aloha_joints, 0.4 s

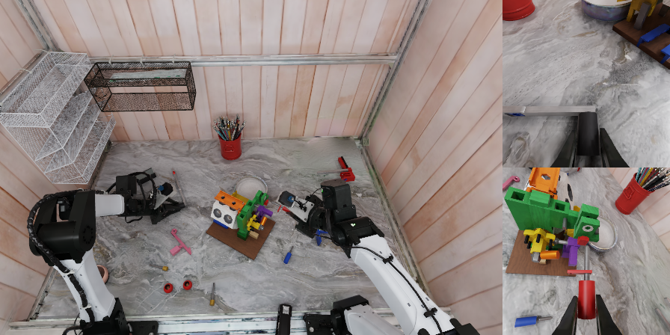R joints 13 55 43 -27 -22 -45, 278 -179 172, 57 53 -63, 81 -49 32, 16. L joints 5 111 57 -5 51 59, 396 209 19, 34 -75 -57, -92 -39 -4, 21. Camera -115 -55 858, 63 -1 -77, -3 -100 -1
[0.080, 1.941, 0.990, -0.094, 0.887, 1.034, 0.20, 0.226, 0.961, 0.758, -0.476, -0.386, -0.788, 0.15]

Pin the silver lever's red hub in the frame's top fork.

[0.074, 1.944, 0.980, -0.124, 0.926, 1.041, 0.05, 0.226, 0.961, 0.758, -0.476, -0.386, -0.788, 0.00]
